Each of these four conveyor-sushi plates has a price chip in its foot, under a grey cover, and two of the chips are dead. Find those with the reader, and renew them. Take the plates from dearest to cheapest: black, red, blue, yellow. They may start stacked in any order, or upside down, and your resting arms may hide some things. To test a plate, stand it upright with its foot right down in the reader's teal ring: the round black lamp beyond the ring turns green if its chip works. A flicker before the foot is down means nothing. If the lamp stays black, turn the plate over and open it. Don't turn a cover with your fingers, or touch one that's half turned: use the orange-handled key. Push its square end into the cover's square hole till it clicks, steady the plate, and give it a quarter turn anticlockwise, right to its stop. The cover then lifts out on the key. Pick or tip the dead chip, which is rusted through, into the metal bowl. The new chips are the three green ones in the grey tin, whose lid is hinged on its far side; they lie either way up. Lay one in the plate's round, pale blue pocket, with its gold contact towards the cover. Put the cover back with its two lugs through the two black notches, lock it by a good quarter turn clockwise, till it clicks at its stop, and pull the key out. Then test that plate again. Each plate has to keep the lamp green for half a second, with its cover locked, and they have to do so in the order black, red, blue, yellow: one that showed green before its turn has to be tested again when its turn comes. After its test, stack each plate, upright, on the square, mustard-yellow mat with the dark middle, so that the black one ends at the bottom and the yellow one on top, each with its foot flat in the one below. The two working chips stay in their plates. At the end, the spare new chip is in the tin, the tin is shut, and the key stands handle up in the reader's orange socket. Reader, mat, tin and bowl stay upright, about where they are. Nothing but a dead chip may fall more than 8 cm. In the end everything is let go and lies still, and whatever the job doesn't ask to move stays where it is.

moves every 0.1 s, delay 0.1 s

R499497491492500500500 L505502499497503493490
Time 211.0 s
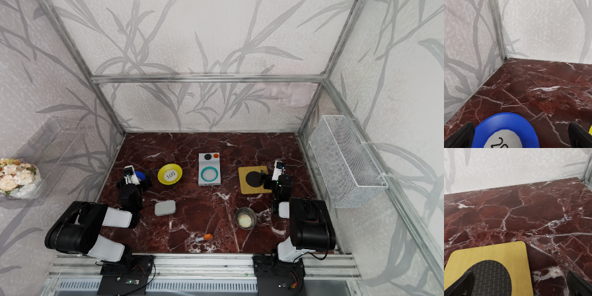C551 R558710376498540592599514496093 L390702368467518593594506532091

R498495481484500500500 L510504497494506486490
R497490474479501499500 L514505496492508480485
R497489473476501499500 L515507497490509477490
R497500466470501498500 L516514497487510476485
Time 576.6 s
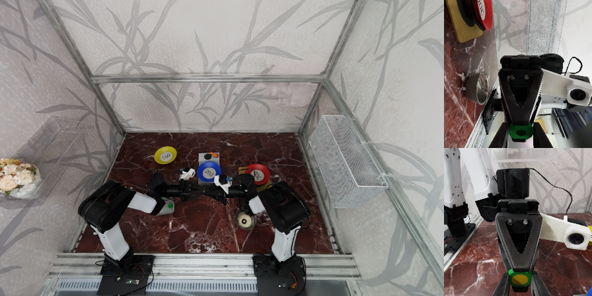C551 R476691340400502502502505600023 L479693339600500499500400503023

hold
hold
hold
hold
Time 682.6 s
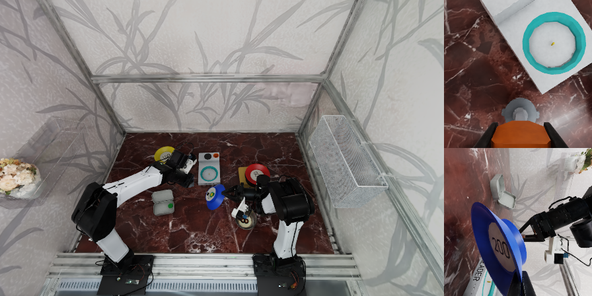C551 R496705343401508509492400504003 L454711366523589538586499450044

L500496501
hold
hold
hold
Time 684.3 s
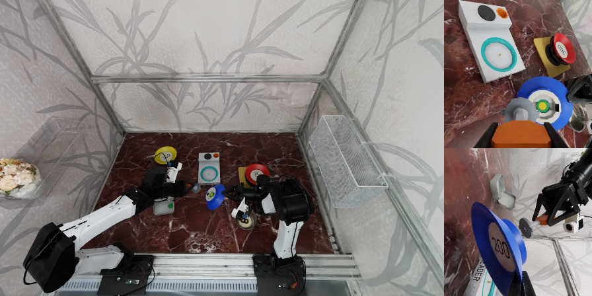C551 R496705343401508509492400504003 L462696348567557548574441467044

L517495494500501485490
L515498496501501490490
L513500498501501493490
L512504499501501496490
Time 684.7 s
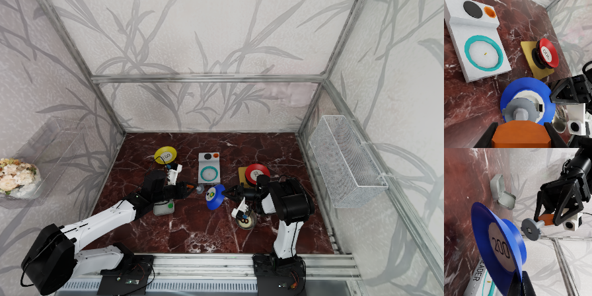C551 R496705343401508509492400504003 L466695346573550547567433467044

L510508499
L509512499
L505512500
L503511501
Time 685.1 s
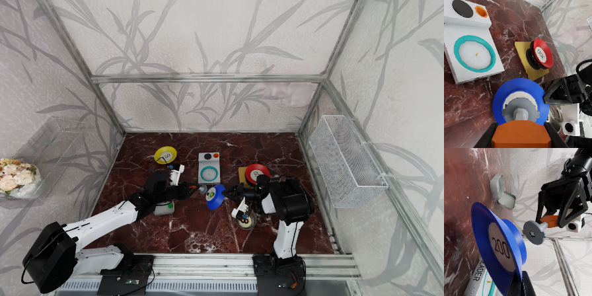C551 R496705343401508509492400504003 L468695346574549547566433467044

L501509501
L501509501
L501510500
L501510500
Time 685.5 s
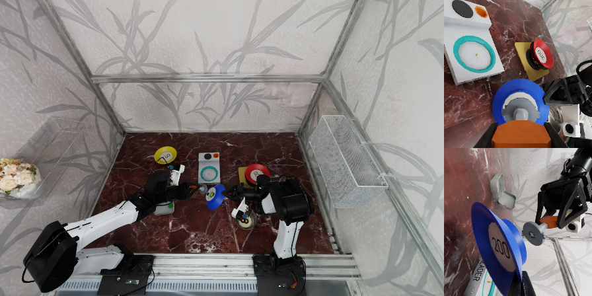C551 R496705343401508509492400504003 L468695346574548547566432467044

L501508500
L501503500
hold
hold
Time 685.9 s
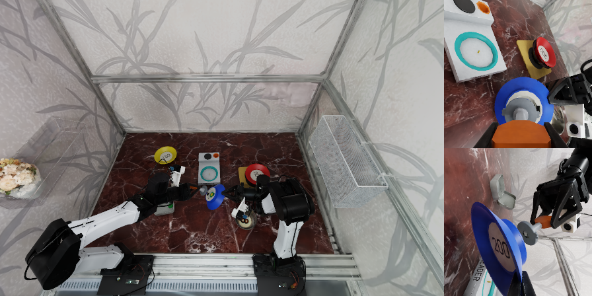C551 R496705343401508509492400504003 L468697346574548547566432467044

hold
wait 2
L504505498499501500490
L508507497
L510508497
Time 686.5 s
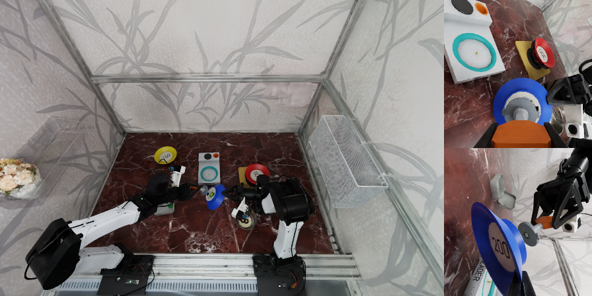C551 R496705343401508509492400504003 L470698346574548547565432467044

L508506499499501499490
L506503501
L506503501
L505503500
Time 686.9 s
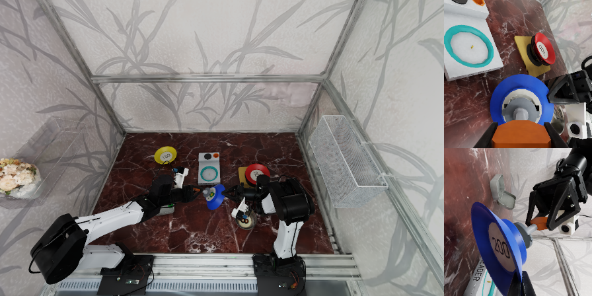C551 R496705343401508509492400504003 L472701345575549545565431467044

L506504500
L505504501
L504503501
L502501502
